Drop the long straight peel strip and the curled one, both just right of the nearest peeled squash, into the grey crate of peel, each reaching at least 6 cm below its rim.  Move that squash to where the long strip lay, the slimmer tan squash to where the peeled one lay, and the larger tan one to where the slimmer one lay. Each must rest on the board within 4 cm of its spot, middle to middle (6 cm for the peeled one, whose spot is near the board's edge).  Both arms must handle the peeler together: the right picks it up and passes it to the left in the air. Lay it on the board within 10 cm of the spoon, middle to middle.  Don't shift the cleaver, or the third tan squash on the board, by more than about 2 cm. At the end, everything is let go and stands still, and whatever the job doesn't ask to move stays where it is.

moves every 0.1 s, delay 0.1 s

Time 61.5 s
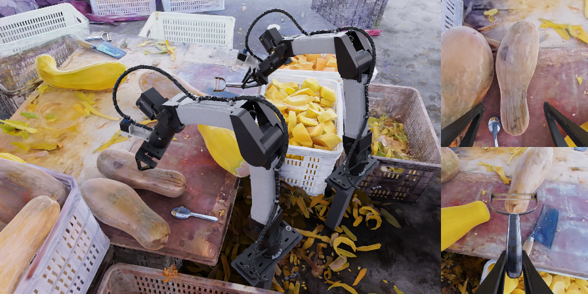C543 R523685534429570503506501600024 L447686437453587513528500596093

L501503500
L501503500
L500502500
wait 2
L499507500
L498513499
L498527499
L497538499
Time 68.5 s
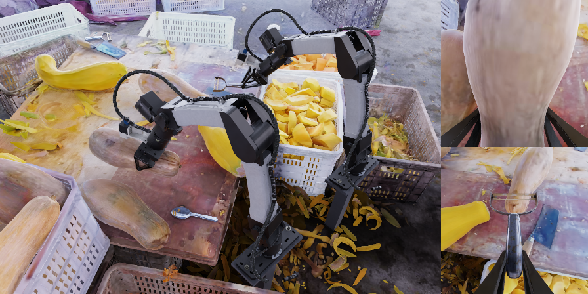C543 R523685534429570503506501600024 L444691441451586511529504596080

L538497534506532504490
L539494539508534504490
L538493540509534505490
L536495539510533504490
L534497538510532504490
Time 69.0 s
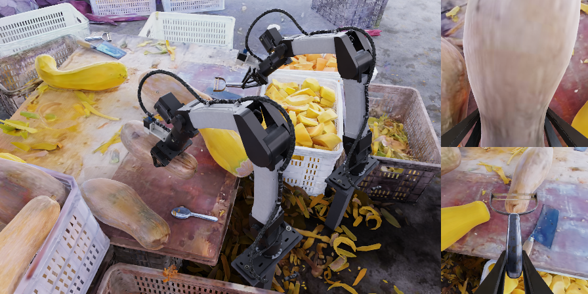C543 R523685534429570503506501600024 L460694446459588523559506580080

L530501537510530503490
L528505536510529502490
L525509535511526501490
L522512534511524501490
L518510532512520500490
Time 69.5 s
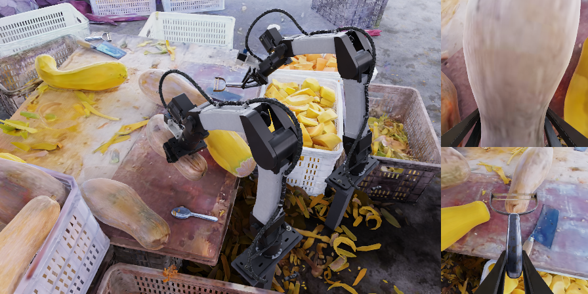C543 R523685534429570503506501600024 L470697450466589531579509561080

L514508531513518500490
L510503530514514499490
L508501529514512499490
L508500528514510498490
L508500527514509498490
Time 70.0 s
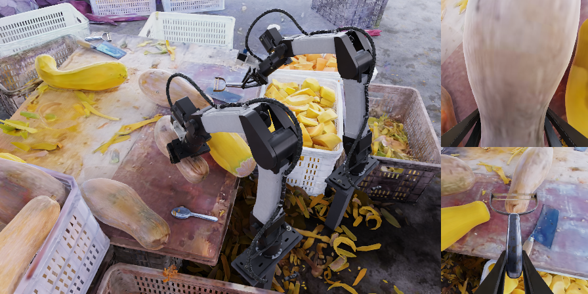C543 R523685534429570503506501600024 L472699451468589533584511554080

L509501526514509497490
L510502526513509497490
L510500525513509497490
L507497526513508498490
L502492526513507499490
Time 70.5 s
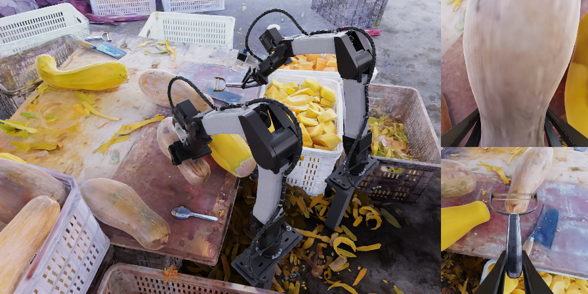C543 R523685534429570503506501600024 L474702451471589534585509552080

L498488526513505501490
L494487525513504502490
L492487523512503503490
L490487521511502504490
L488488520510501505490
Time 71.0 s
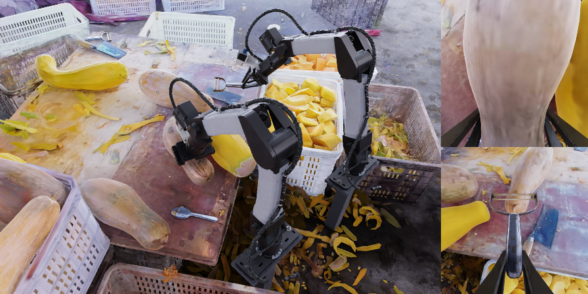C543 R523685534429570503506501600024 L478702453477590538588502548080

L486488519509501506490
L486488518509500507490
L485488518509500507490
L485488517509500507490
L485490518509500507490
L486492520509500507490
L486497523508500507490
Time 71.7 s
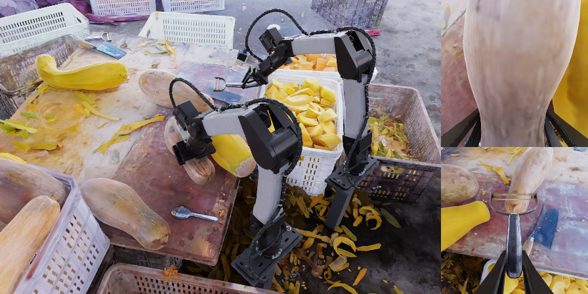C543 R523685534429570503506501600024 L478702454478589539588501547080

L486502525508500507490
L487507525508499507490
L488508525508499507490
L492512513505499505490
L496516499502498504490
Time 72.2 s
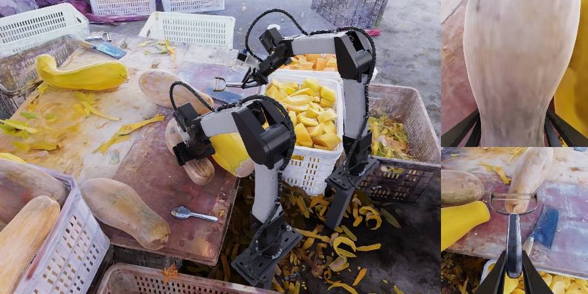C543 R523685534429570503506501600024 L478707458479589540589500546080

L501521485498498501490
L507527476495498499490
L508527473493498499490
L511530468490498498490
L511528469489498497490
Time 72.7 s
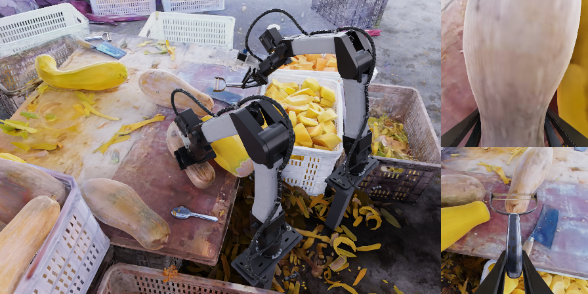C543 R523685534429570503506501600024 L479710457479588543589499546080

L510526469488498497490
L510526469488498497490
L510526469488498497490
L511526469487498497490
L511525470487498497490
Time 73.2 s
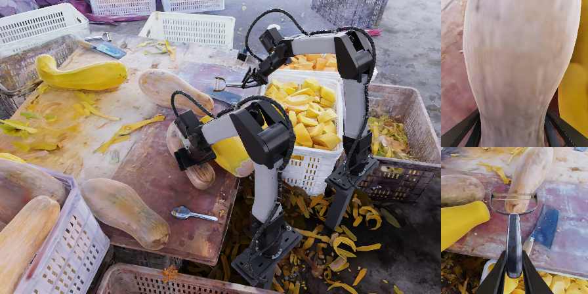C543 R523685534429570503506501600024 L479711457479587544589498546080

L511524470487498497490
L511524471487497496490
L512523472487497494490
L511522473487497494490
L511522473487497494490
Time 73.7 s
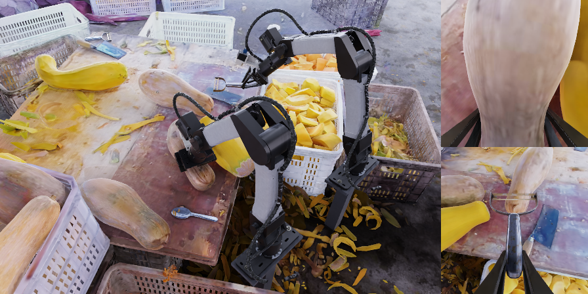C543 R523685534429570503506501600024 L479711456477587545589500545080

L511516474488497494515
L511510474488497494515
L511494476489498495513
L515488478489499492500
L517486478487499490500
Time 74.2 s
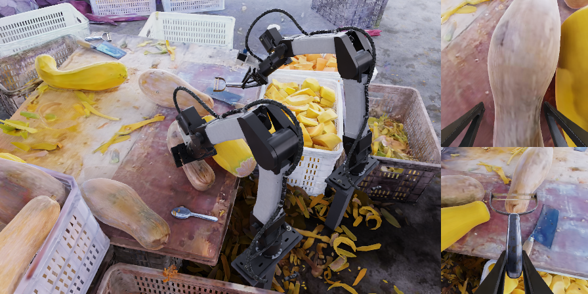C543 R523685534429570503506501600024 L476702457471582549589504546093

L521489475485499487500
L524493474483499485500
L525496474483499484500
L522503468483498483500
L519509462483497482500
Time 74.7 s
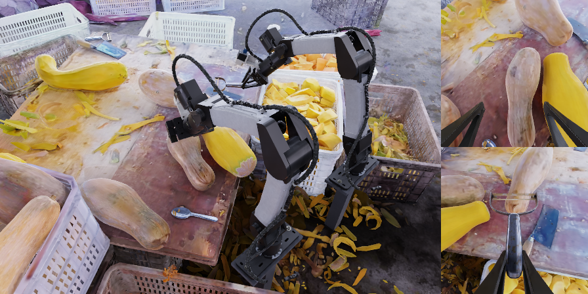C543 R523685534429570503506501600024 L474677460465575556588506547093

L509525445483494479500
L501536433483492478500
L496547423484491476500
L497551423485492476500
L500554426487493474500
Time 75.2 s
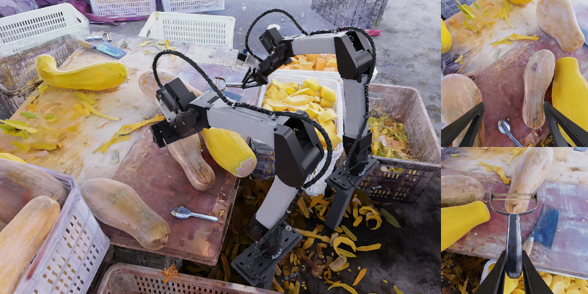C543 R523685534429570503506501600024 L463668441458575551580504560093

L502557429489494473500
L503558431491495472500
L504560435493495471500
L503562439495496469500
L502560442498496469500
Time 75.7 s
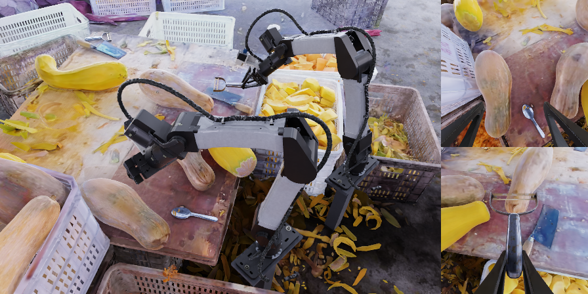C543 R523685534429570503506501600024 L449671411452578540567502574093

L506552455500497471500
L512548468501499473500
L522544489502502474500
L528542501503504475500
L532542506503504474500
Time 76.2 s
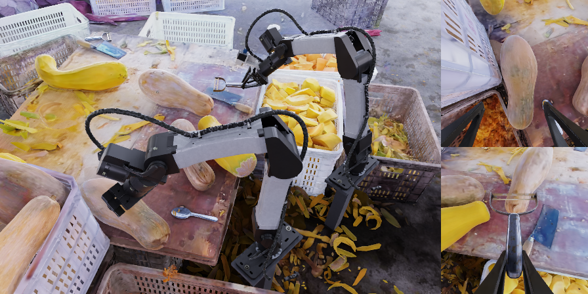C543 R523685534429570503506501600024 L441676393452581535560501580093

L531542506503503474500
L531542505502502474500
L531542505502502474500
L530540504502502476500
L528531504502501479500
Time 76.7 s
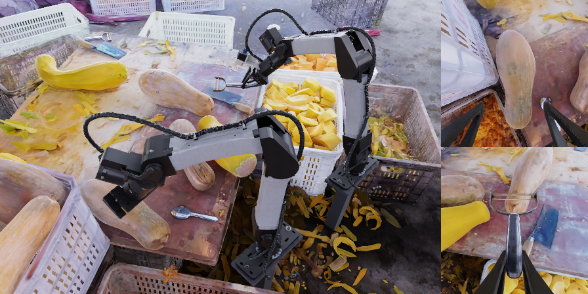C543 R523685534429570503506501600024 L442679394458583537562496579093

L525522503501501484500
L522515502501500487500
L518511501500500490500
L514509501500500492500
L510507501500500495500
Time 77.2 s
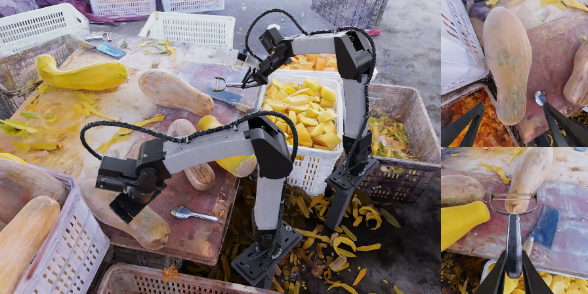C543 R523685534429570503506501600024 L447685395469587538561487578093

L506504501
L503502500
hold
L498499499
hold
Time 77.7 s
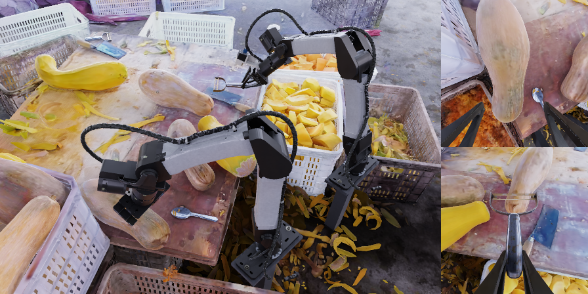C543 R523685534429570503506501600024 L449686395473588538560485578093

hold
L498499500
hold
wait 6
L499505499
L498510499
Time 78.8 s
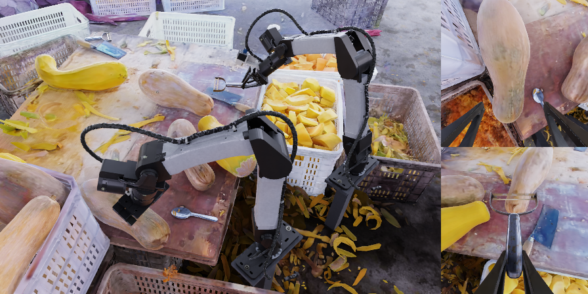C543 R523685534429570503506501600024 L448686395472588538561485578093

L496524499500501500500
L495535499
L495542499
L494538499
L492528500500501503500
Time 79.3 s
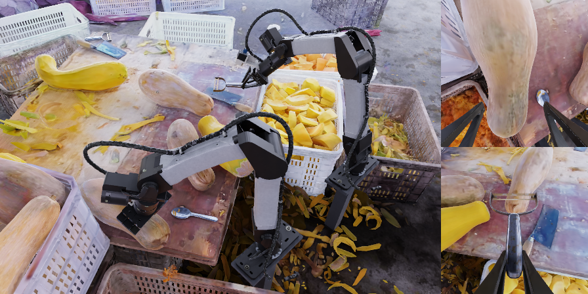C543 R523685534429570503506501600024 L449698395475589538560483578093

L491521500500501504500
L493518500500501504500
L496517501
L498515501
L499513502
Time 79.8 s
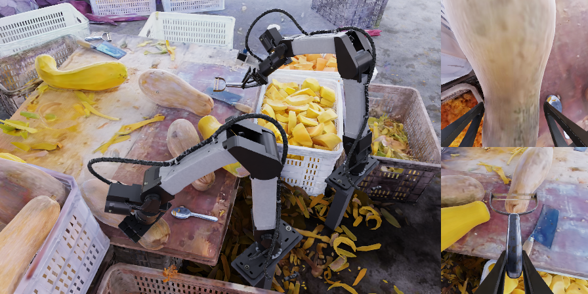C543 R523685534429570503506501600024 L448706394472588538561486578093

L499510502
L499509502
L500510501
L501511502
L500510502
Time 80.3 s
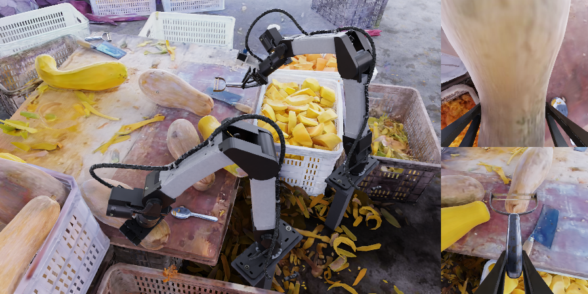C543 R523685534429570503506501600024 L448709394472588538561486578093

L500507501
L499504501
L500503501
L500503501
L500503501
L500503501
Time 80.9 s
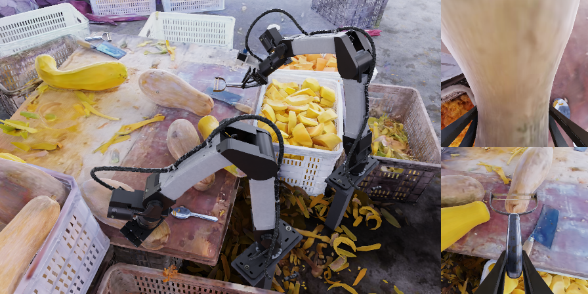C543 R523685534429570503506501600024 L448711395472588538561486578093

L500502501
hold
hold
hold
L500500500500500499460
L500500500500500499460
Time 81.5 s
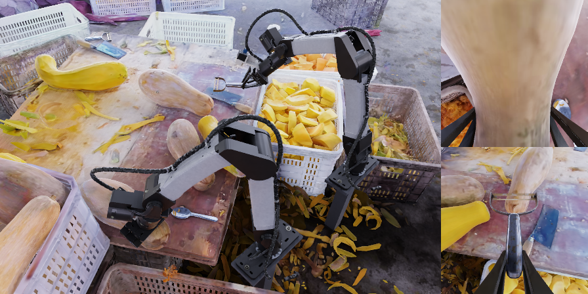C543 R523685534429570503506501600024 L448711395472588538561485578092

L500500499500500500460
L500500499499500499460
L500500499500500499460
L497497502500500501490
L495493504
L488483510502500505490
L481473516504500508490
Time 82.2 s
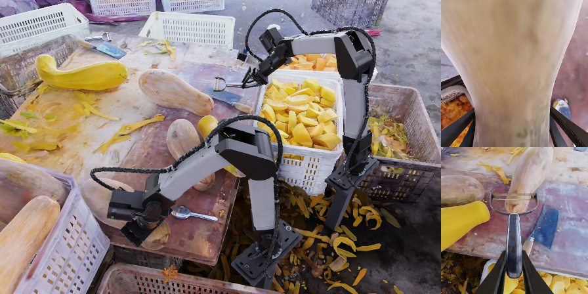C543 R523685534429570503506501600024 L448711395473588538561485578091

L476461521506500510490
L471449527507500513490
L471437531508502514490
L471426535509503516490
L471423535511504518490
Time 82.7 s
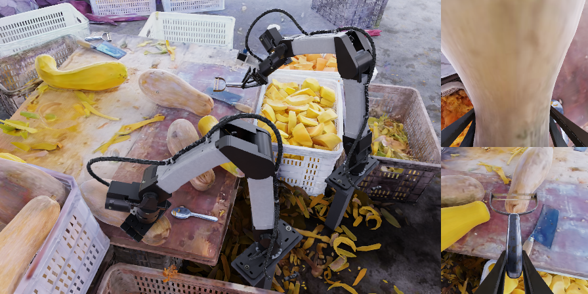C543 R523685534429570503506501600024 L448709397476591533556485581091

L473423535512506519490
L474429532513507521490
L471431530514508523490
L469433528515508525490
L468433528515508525490
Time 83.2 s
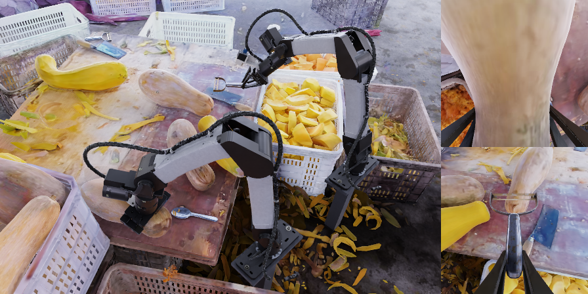C543 R523685534429570503506501600024 L449705399481594529554485583091

L468433528515508525490
L468433528515508525490
L468434527515508525490
L466435526515507526490
L463437524515506527490
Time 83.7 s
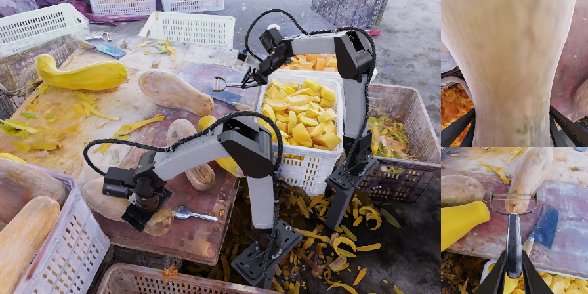C543 R523685534429570503506501600024 L451705400484594529554484582091

L461439522515505528490
L461443520515504528490
L464450519514504526490
L468461517512504522490
L471474515510504518490
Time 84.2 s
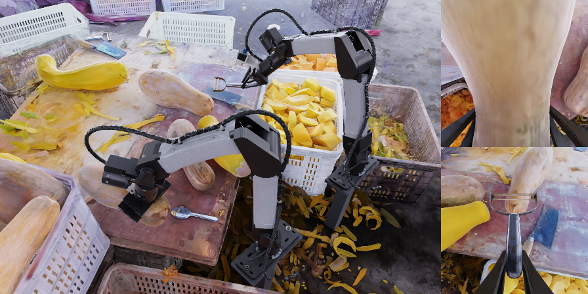C543 R523685534429570503506501600024 L448695403476590535558485580091

L474485511507503514490
L477492507505501511490
L480494506504500509490
L480494506504500509490
L480494506504501509490
L480494512504500509490
L481495517504500510490
L481496533504499511490
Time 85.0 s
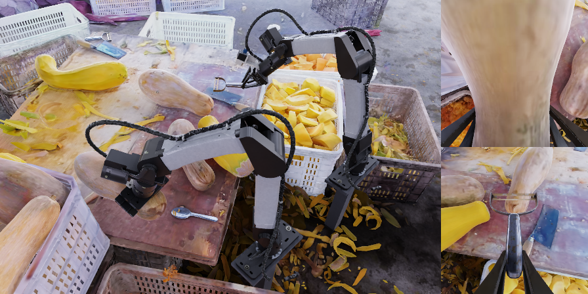C543 R523685534429570503506501600024 L446691405472588539560485578091

L481497548504499512490
L481499558503499513490
L481502560503498513490
L478505550502495513490
L473509539501492514490
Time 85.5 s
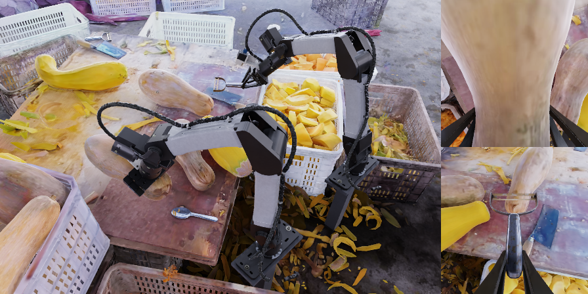C543 R523685534429570503506501600024 L450690424473586544563482575091

L467513528500490514490
L462516519499488515490
L460514512498488516490
L461510509498489517490
L461503505499491518490
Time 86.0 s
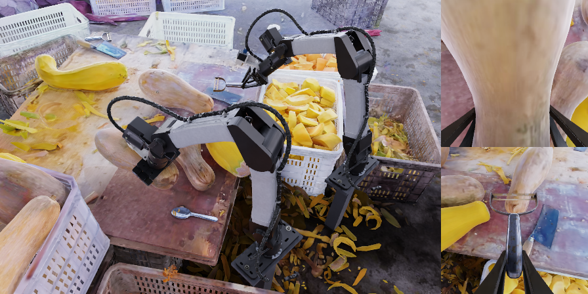C543 R523685534429570503506501600024 L452695435476586544561478576091

L460498504499493519490
L460496504500494520490
L460495505500495520490
L461496504499495520490
L462496504499495520490
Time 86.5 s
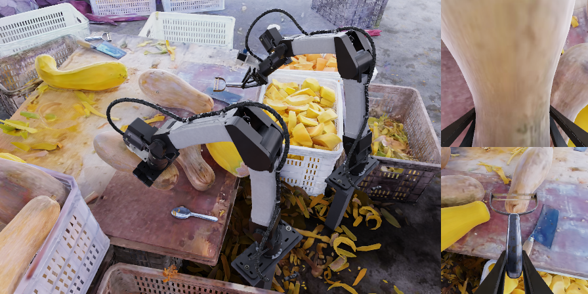C543 R523685534429570503506501600024 L452696435475587543559478578091

L463496503499495519490
L464493504500495519490
L463488505502496519490
L462481508504497520490
L461475511506498521490
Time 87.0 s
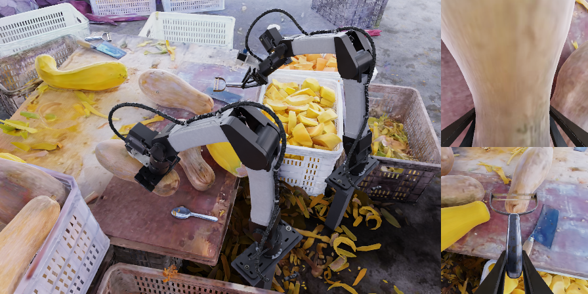C543 R523685534429570503506501600024 L452702433476590537557483580091

L461472514507498521490
L462472516508499521490
L463472517509499520490
L464471518510500520490
L464472518510500519490
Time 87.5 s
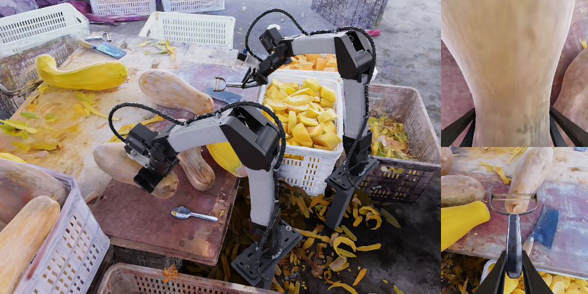C543 R523685534429570503506501600024 L451703431474590534556486581091

L465472518510500519490
L464474519510500519490
L463476519510500519490
L462482520510500519490
L460489520510500519490
L459496521510500519490
L460503521509500518490
L470510515507500514490
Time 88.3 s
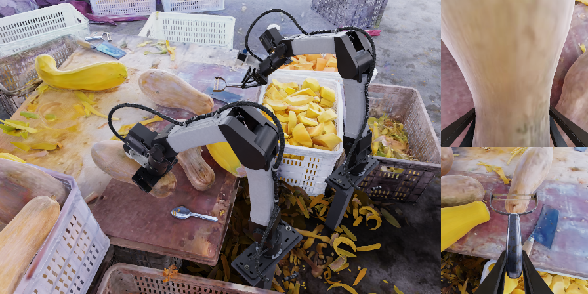C543 R523685534429570503506501600024 L449703433471589535557487581091

L481515509505500510490
L495518502503500505490
L503520498501500501490
L508522495500500499490
L518529490498500495490
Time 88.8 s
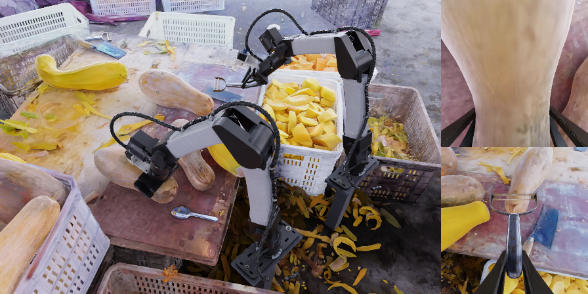C543 R523685534429570503506501600024 L450709432473590534557486581091

L523533487497500493490
L528536485495500490490
L527534486495500489490
L527534486495500489490
L527534486495500489490
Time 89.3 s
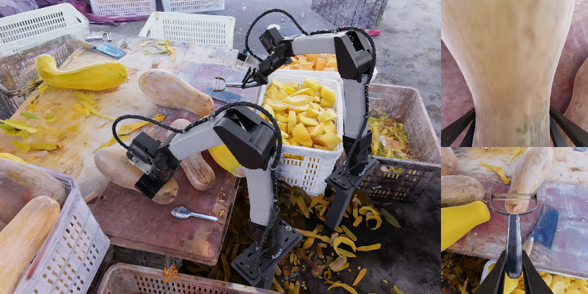C543 R523685534429570503506501600024 L451710432471589535557487581091

L527534486495500489490
L527533486495500488490
L527533486495500488490
L527532487495500488490
L527531488494500487490
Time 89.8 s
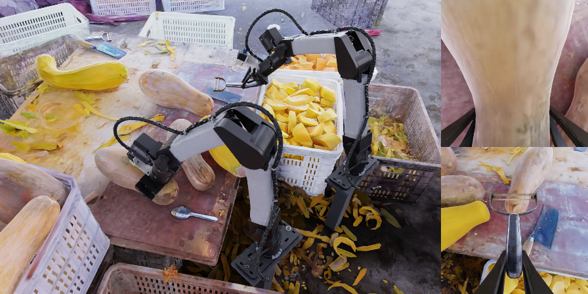C543 R523685534429570503506501600024 L451710431469588536558487580091

L526529488494499487490
L525527487494499487490
L524526487493499487490
L523524488493499487490
L523523488492499487490
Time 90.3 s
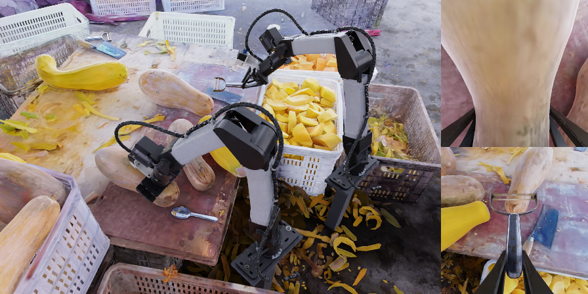C543 R523685534429570503506501600024 L451711431469587538558486580091

L523523488493499488490
L522523488493499488490
L521516488493499488514
L521509489493499489500
L518492489494499490500
L514473491495499493500
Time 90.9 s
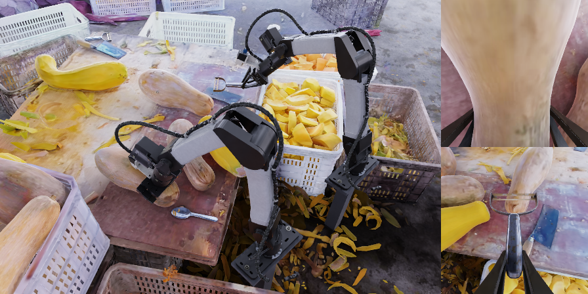C543 R523685534429570503506501600024 L452712431470588537558486580093

L509454493497499495500
L505440495499499499500
R500499493501499500490 L502432496500499501500
R499498487 L503435494499498501500
R497496470503496500490 L512447497497495495500
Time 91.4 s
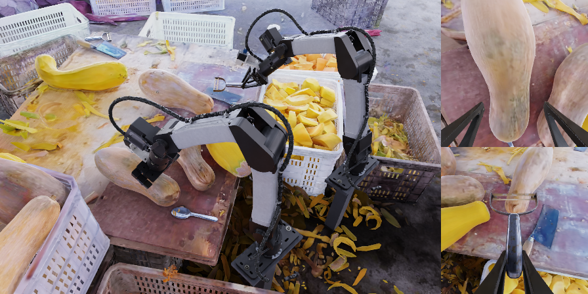C543 R523685533429570503505501600024 L450693432470587539559485579093

R496493457505494499490 L520456502496493491500
R495489448507493499490 L533466514495487484460
R495488448509493499490 L541474522494482479460
R496490449509494499490 L546482525492477475470
R496493450509495499490 L546491524490474472491
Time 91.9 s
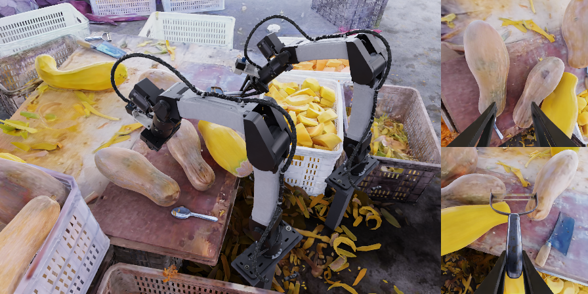C543 R521682513429570499493495600024 L457672445474587542555477580053

R496494451508496498490 L545494521488472471495
R496494452508496498490 L544492520488471471500
R496494454508497498490 L543493516487471472500
R497495454508497498490 L542495511487471473500
R495496459508498498490 L540504503488471473500
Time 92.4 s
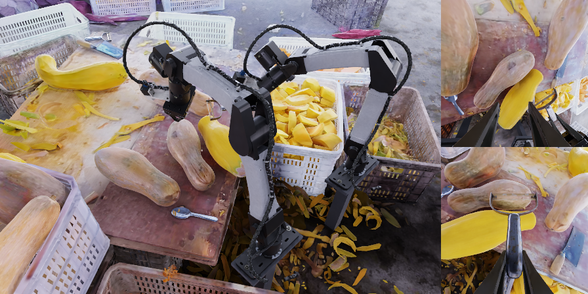C543 R518678492430571497481486597024 L472664463491592538531466589046

R493496464507499498490 L539509498489472473500
R490498475505502498490 L536516493489473473500
R486499483504503498490 L533518493489474474500
R481496493503504499490 L527518492489478477500
R475494498503505499490 L523520489487481479500
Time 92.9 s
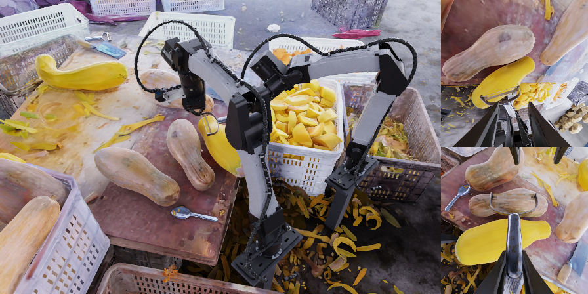C543 R514676473431572496473479594024 L487664470510593535494465594046

R475497502502505499490 L515517487488486485500
R480501502501504498490 L509515486488490490500
R489504504501504498490 L506512485489493493500
R494504505501504498490 L504511485490495495500
R496503505501503498490 L503511485490496496500
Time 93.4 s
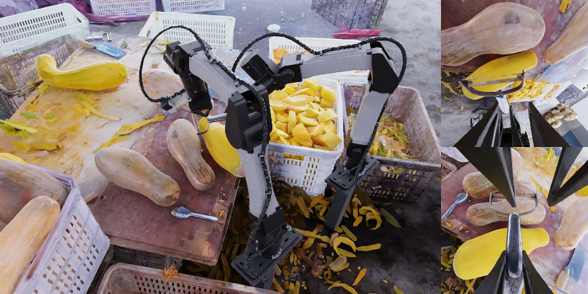C543 R507674472430572498475478594024 L490666472518592535479468593046

R496503504501503499490 L503511485490497497500
R495503504 L502510486490497497500
R496503504 L501509488492498498500
R496502503 L500505491495499500500
R497500502 L499501495
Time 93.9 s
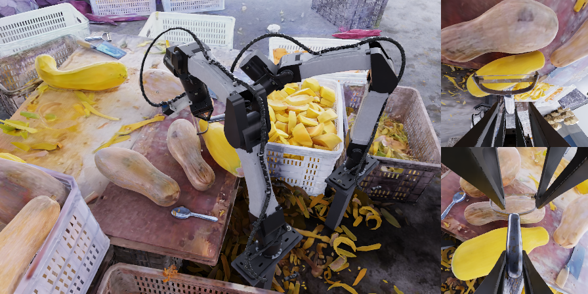C543 R507675472431573500476478595024 L492669469521593529476476594046

R497499501 L499499497
R498499501 L499497499
L500497500
L501497500
L501497500
L500496500
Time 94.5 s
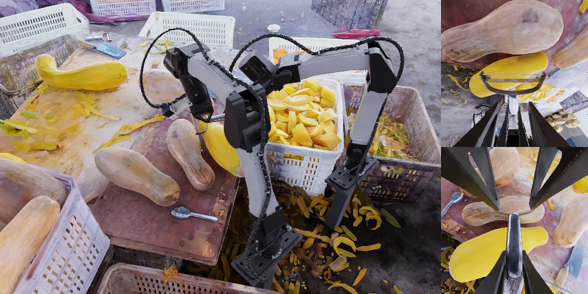C543 R506675473431573501477477595024 L492670468521594527475478595046

L500496501
L500495501
L500495501
L499496501
L499496501
L499496501
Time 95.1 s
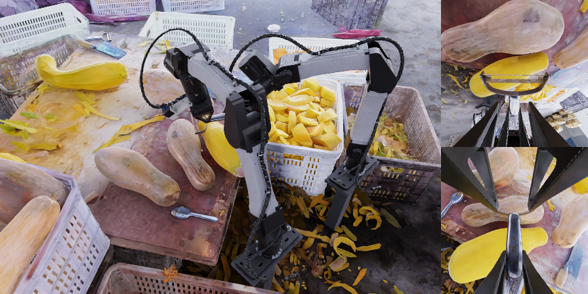C543 R506674473431572501477477595024 L492670468521594527475478595046

L500497501
L499498501
hold
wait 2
L502501502500501499500
L504503502500501497500
